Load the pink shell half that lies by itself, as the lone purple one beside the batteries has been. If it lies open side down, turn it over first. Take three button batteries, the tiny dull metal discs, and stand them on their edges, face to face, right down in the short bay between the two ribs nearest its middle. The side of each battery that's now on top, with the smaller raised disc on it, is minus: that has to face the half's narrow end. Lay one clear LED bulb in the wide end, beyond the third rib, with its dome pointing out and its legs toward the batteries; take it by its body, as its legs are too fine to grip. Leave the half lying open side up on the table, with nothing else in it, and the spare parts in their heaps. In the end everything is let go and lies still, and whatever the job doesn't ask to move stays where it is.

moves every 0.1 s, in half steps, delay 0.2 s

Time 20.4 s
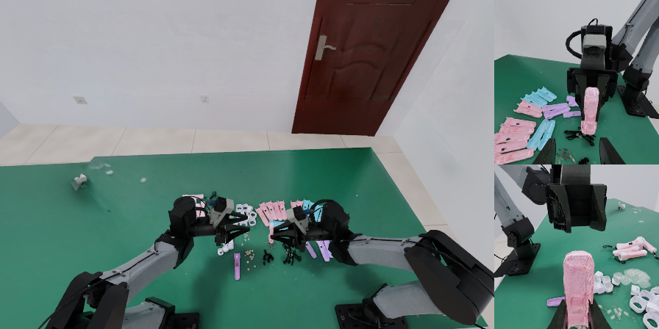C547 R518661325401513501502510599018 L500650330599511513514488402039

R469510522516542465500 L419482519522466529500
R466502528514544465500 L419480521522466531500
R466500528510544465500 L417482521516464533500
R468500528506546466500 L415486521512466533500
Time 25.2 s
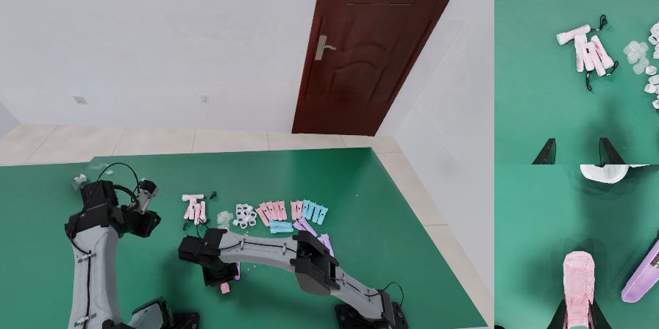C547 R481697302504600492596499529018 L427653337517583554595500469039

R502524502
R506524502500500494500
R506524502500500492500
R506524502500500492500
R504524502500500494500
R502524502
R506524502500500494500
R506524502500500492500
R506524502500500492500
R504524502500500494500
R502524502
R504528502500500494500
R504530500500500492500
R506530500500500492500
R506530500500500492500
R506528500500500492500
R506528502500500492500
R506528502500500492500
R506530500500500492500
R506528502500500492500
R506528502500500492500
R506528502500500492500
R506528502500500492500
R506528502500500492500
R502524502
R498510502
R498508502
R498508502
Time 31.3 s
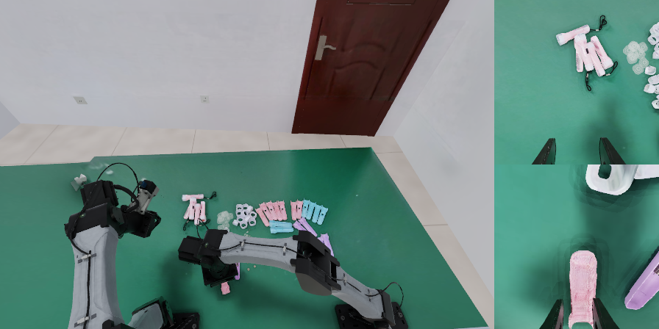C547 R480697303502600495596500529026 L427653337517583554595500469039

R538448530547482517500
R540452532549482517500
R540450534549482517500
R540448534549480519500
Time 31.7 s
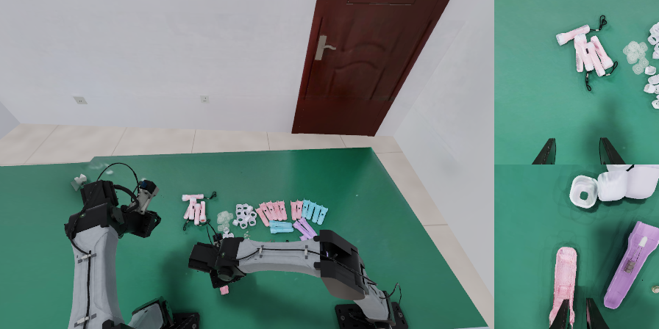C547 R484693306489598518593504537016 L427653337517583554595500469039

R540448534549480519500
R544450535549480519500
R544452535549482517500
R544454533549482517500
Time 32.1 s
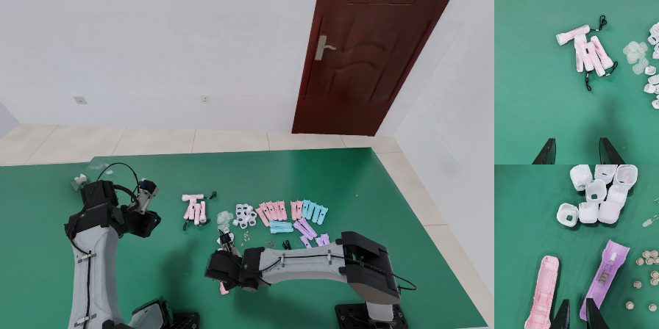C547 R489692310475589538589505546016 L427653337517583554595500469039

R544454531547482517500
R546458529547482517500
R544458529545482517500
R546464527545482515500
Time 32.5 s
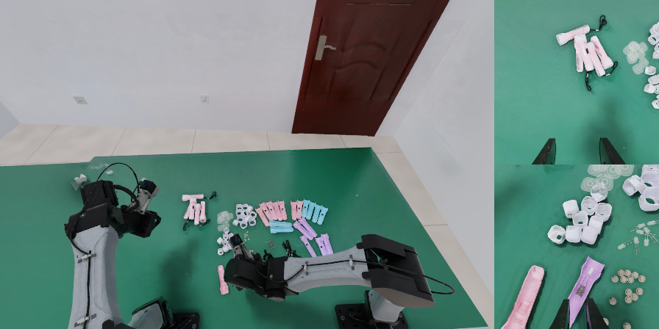C547 R494689314460573555584506554016 L427653337517583554595500469039

R546466529543482515500
R548470529543482515500
R545490517532486506500
R540508504520492495500
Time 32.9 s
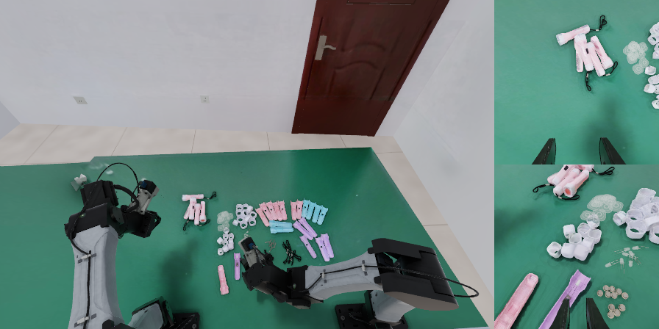C547 R498686317443552564577507563016 L427653337517583554595500469039

R528512496512494493500
R520510497508498496500
R518514497506498496500
R516514495504498496500
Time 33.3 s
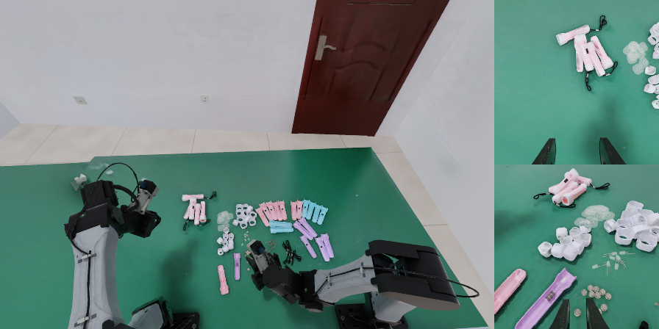C547 R502687318440545566575502566016 L427653337517583554595500469039

R514512493
R514510493
R514510493
R512508493
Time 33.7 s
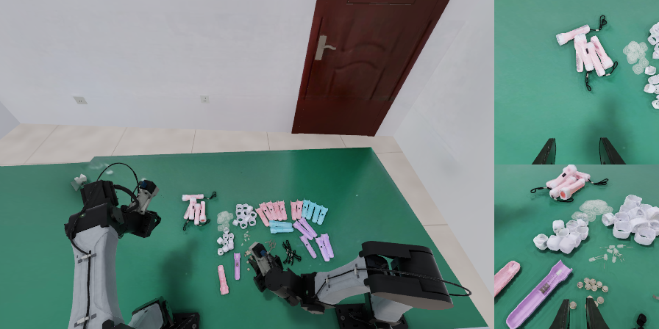C547 R504690318440545566575501567016 L427653337517583554595500469039

R508502496
R506496498
R506494498
R506494498
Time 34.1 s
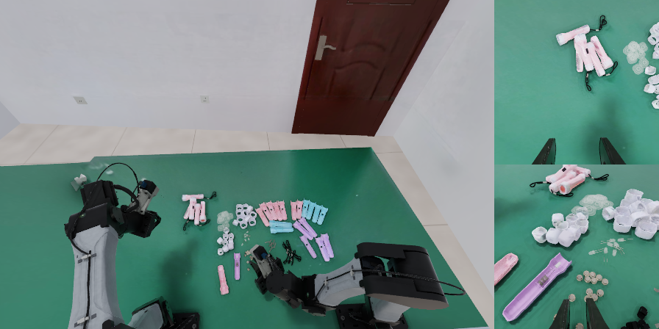C547 R505692317440545566574500567016 L427653337517583554595500469039

R506494498
R506494498
R506494498
R504492498
R502492500
R502492500
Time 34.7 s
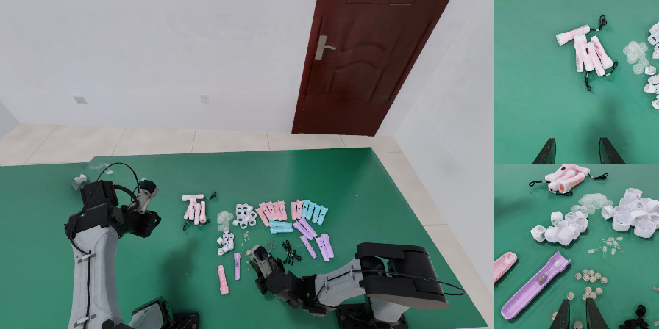C547 R506693317441545567574500567016 L427653337517583554595500469039

R502492500
R502492500
R502492500
R502492500
R500490500
R500490500
R498490500
R498490500
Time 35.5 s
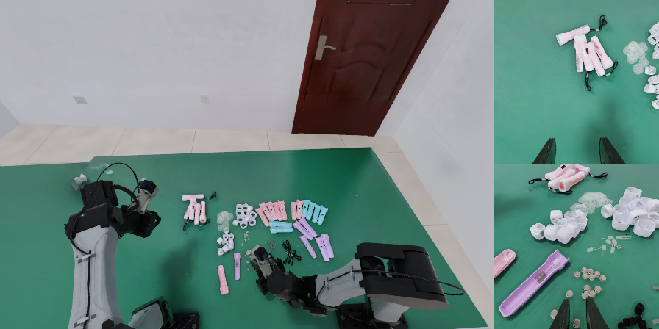C547 R506693317441545567574499567016 L427653337517583554595500469039

R498490500
R498490500
R498490500
R498490500
R498490500
R498490500
R500494500
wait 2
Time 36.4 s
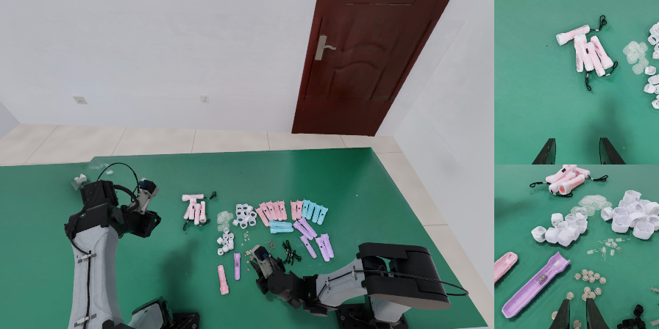C547 R506692317440545567574499567016 L427653337517583554595500469039

hold
R502510496502500500500
R504518494
R506526492
R510538495501500490500
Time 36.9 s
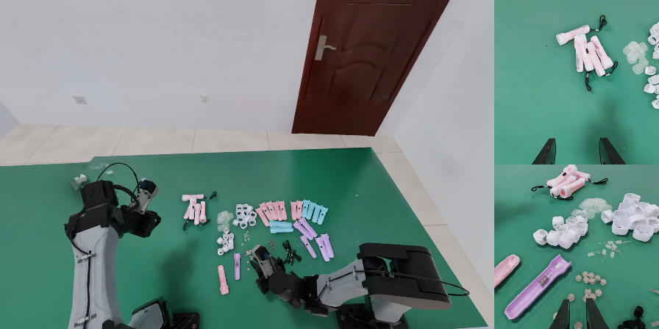C547 R506691316439542567574501567016 L427653337517583554595500469039

R510538495500500492500
R508536494500500494500
R510538495500500492500
R510534497498500492500
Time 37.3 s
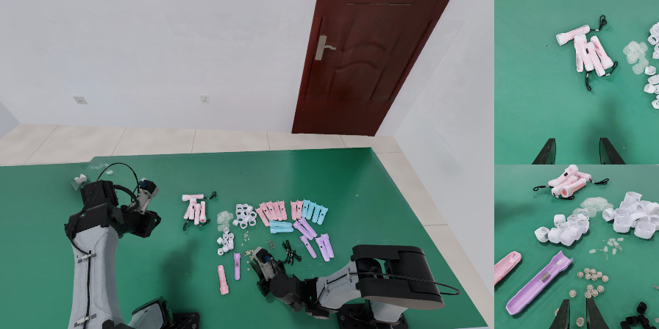C547 R506692316438541567574501567016 L427653337517583554595500469039

R508526496498500492500
R504520498498500494500
R504520498
R504520498
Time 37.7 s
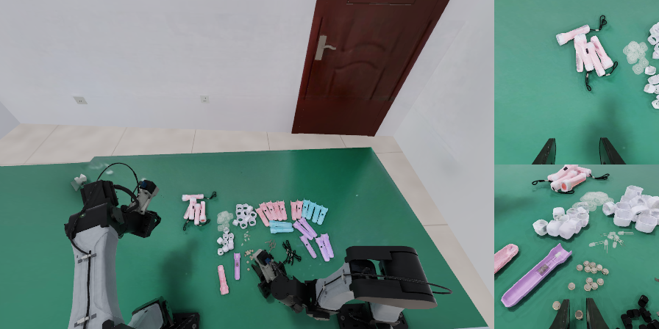C547 R507695315439542567574500568016 L427653337517583554595500469039

R504520498498500494500
R504520498
R504520498
R504520498
R504520498
R504516498
R502508500
R500504500
R500504500
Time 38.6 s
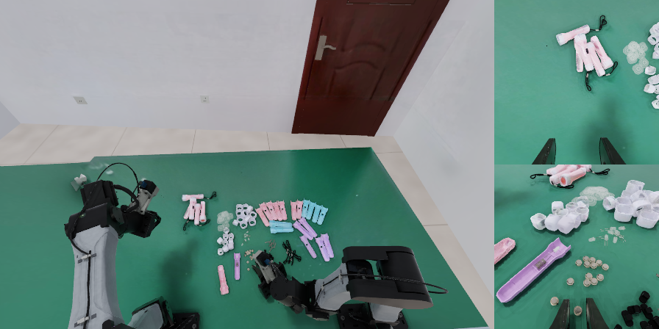C547 R507697315439543567574499568016 L427653337517583554595500469039

hold
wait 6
R500506500
R500512500
R498512500
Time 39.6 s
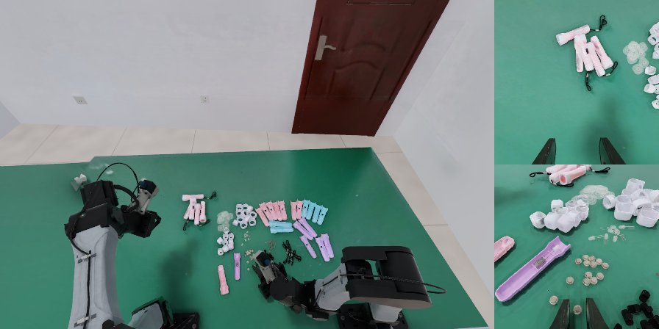C547 R507697315440544567574498568016 L427653337517583554595500469039

R498506500
hold
hold
hold
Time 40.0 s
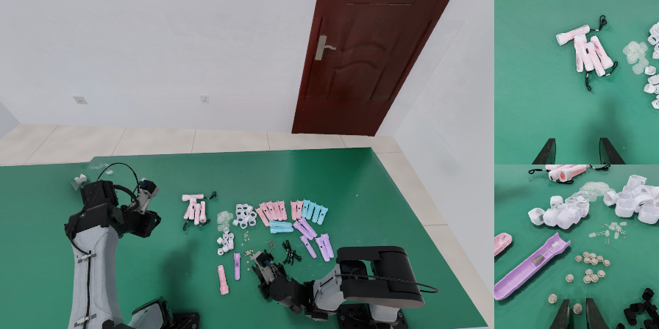C547 R507699315440544567574498568016 L427653337517583554595500469039

hold
R500502500
R502502498500500500490
R500500500500500500490
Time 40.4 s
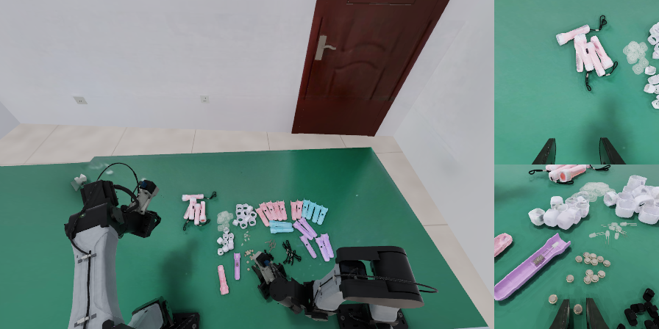C547 R507699315440544567574498568016 L427653337517583554595500469039

R502502500
R502500500
hold
hold
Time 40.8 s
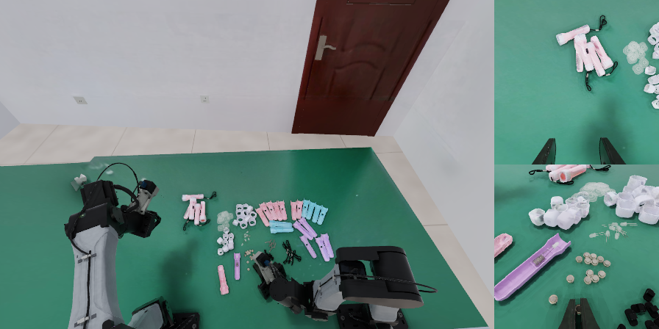C547 R507699315440543567574498568006 L427653337517583554595500469039

R496480500502500506506
R490458501501500512500
R486438501503500520500
R482420501504500526500
R470428506501500514500
R455442509498502500500
R437442514496502498500
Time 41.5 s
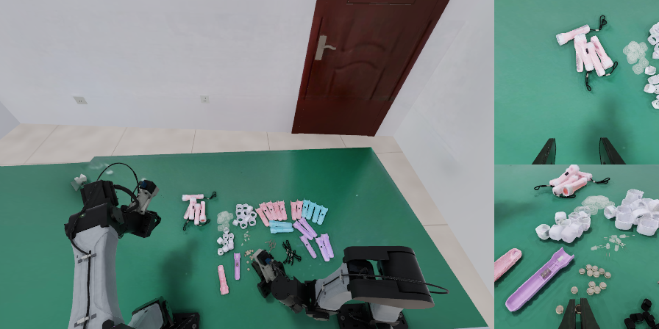C547 R506694315438540567574501568006 L427653337517583554595500469039

R425428517496504504500
R445436515495504510500
R470456504499502516500
R490478495501500514500
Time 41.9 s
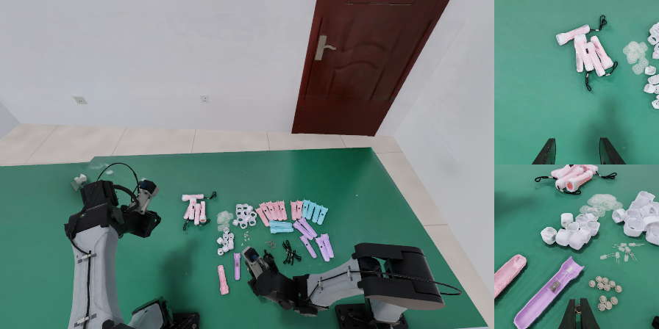C547 R499691316443549566574494567006 L427653337517583554595500469039

R498492492501500512500
R510510493
R511516491
R512516493
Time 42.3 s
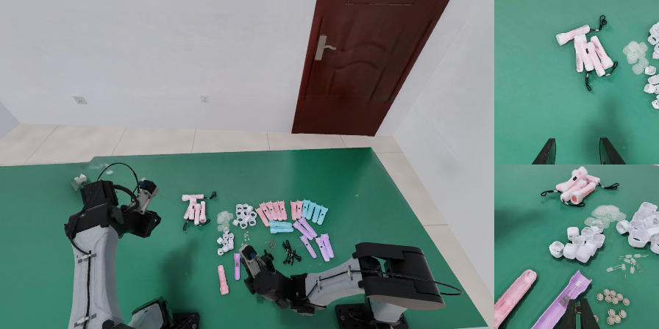C547 R497689316440545566574498567006 L427653337517583554595500469039

R510510495
R510510497502502502500
R510510495
R508508496
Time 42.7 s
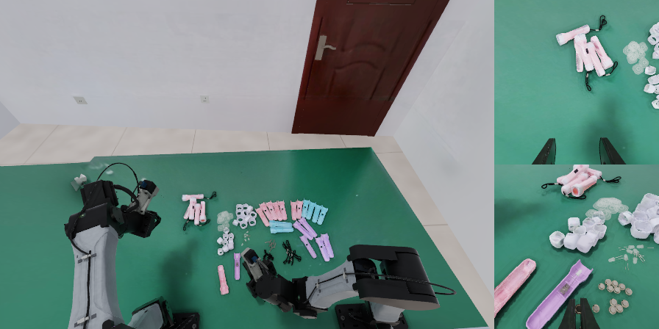C547 R498692314440545566573499568006 L427653337517583554595500469039

R506502498
R504496502
R504494502
R502494502
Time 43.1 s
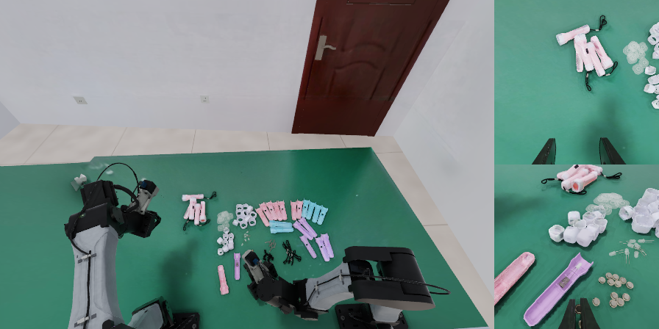C547 R499694313440545566573498568006 L427653337517583554595500469039

R502494502
R502494502
R502494502
R502494502
R502496500
R502496500
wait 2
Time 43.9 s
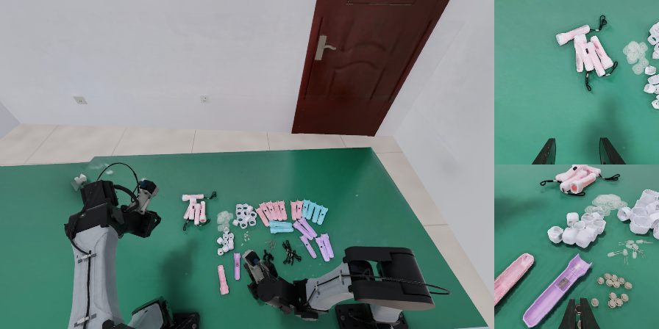C547 R499694314440545566574498568006 L427653337517583554595500469039

hold
R504504498
R506508496
R508516494
R508520494
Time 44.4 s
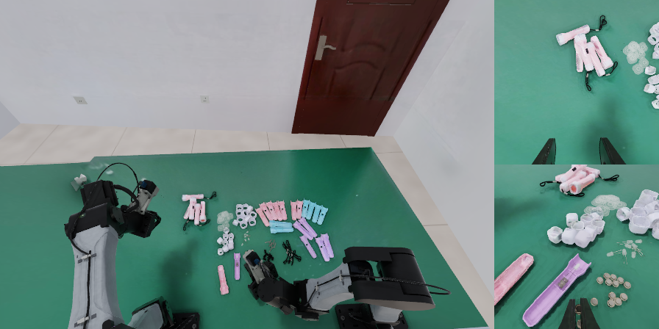C547 R500693314440544567574499567006 L427653337517583554595500469039

R508520496502500498500
R508518496
R506514498
R504510498
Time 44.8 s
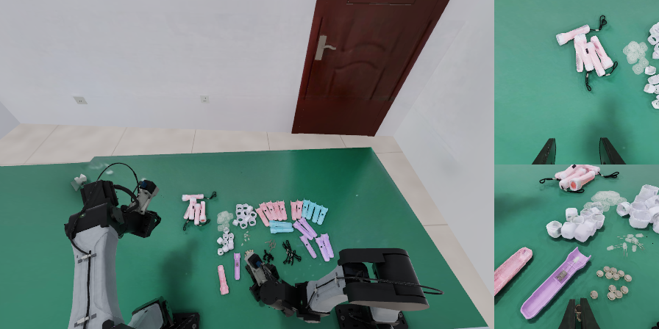C547 R501696313439543567574499567006 L427653337517583554595500469039

hold
hold
hold
hold
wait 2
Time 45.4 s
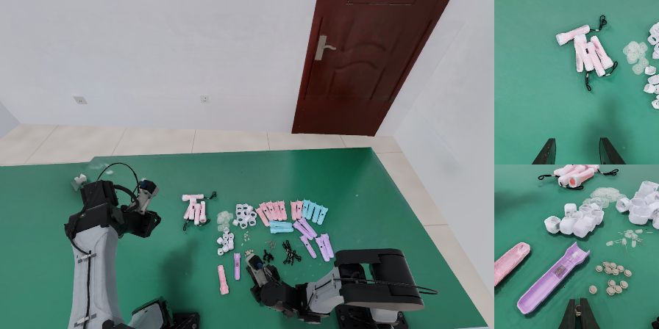C547 R501697312440543567574498567006 L427653337517583554595500469039

hold
hold
R500500500500500500514
R500500500500500500509
hold
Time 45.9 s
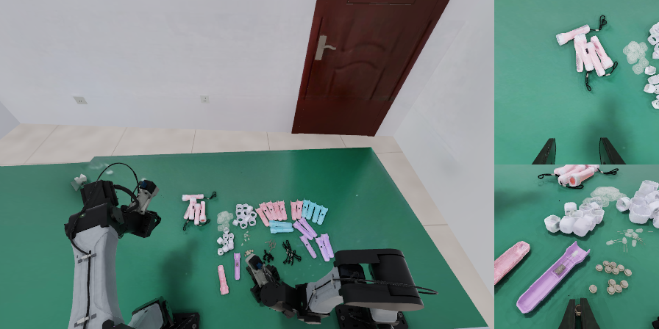C547 R502697312440543567574498567009 L427653337517583554595500469039

hold
hold
hold
hold
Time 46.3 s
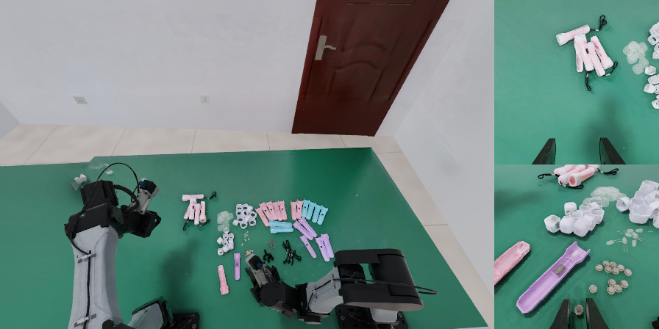C547 R502697312440543567574498567016 L427653337517583554595500469039

R500506500
R502512500
R504512500
R504508500
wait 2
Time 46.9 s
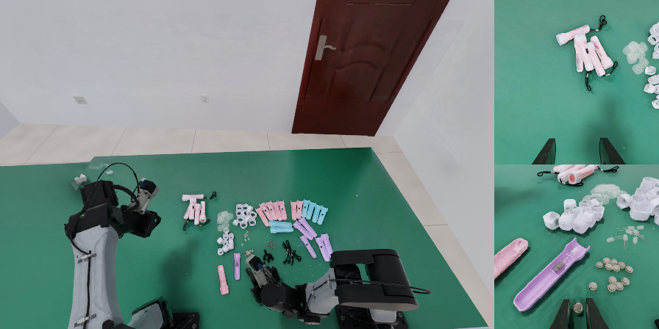C547 R502699312440543567574498567016 L427653337517583554595500469039

hold
R500502500500500498491
R500502500500500498491
hold
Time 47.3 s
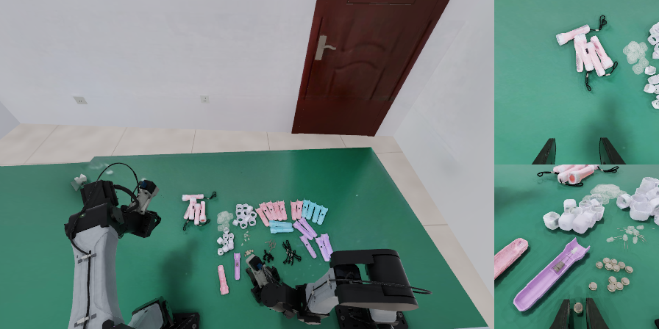C547 R502699312440543567574499567012 L427653337517583554595500469039

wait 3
R494478500502500506500
R488456501501500514500
R486436501501498520500
R482418501503498524500
R479428523499500514500
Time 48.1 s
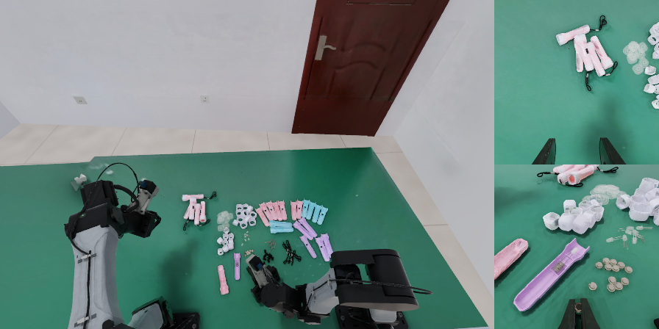C547 R502699312440543567574498567006 L427653337517583554595500469039

R477450547496500500500
R464452562496500496500
R456440565496498500500
R457440544498496504500
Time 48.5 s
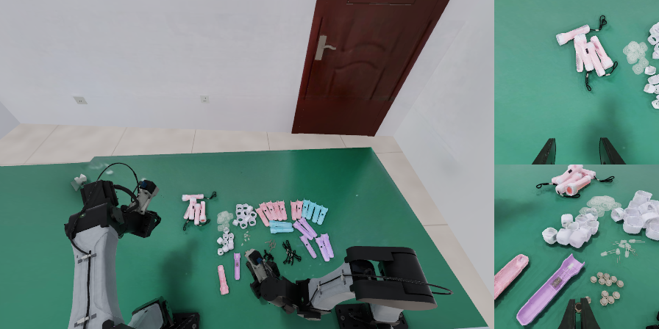C547 R501693316441544568575498566006 L427653337517583554595500469039

R471460516499494510500
R482478497501492512500
R492490494503494512500
R503508490502494504500
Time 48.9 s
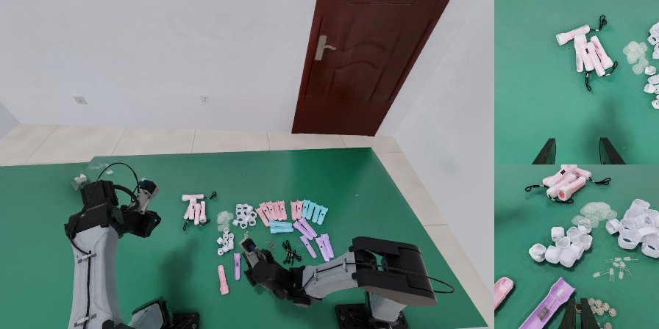C547 R498690322443547567576497565006 L427653337517583554595500469039

R509518491
R507518490
R503514490
R503514490
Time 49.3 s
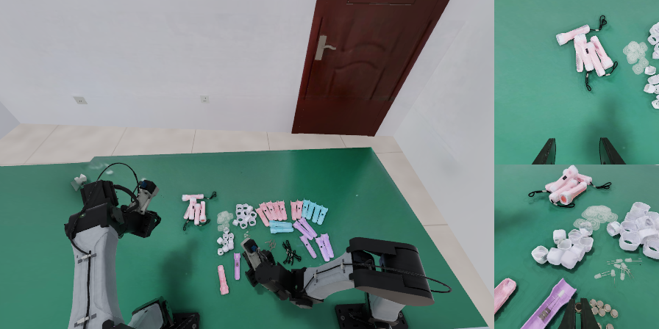C547 R498691322441545567575499566006 L427653337517583554595500469039

R505514490
R504510492
R502504496
hold
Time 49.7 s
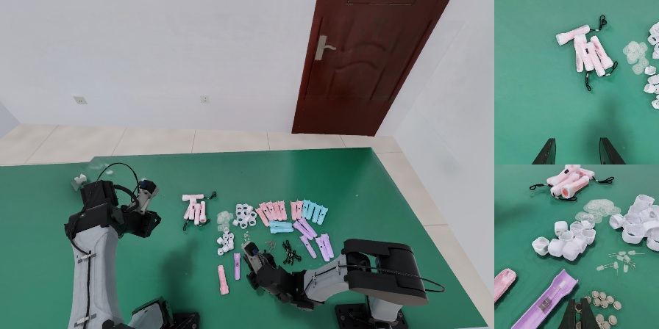C547 R499694320441545567574498567006 L427653337517583554595500469039

R498496498
R498496498
R498496498
hold
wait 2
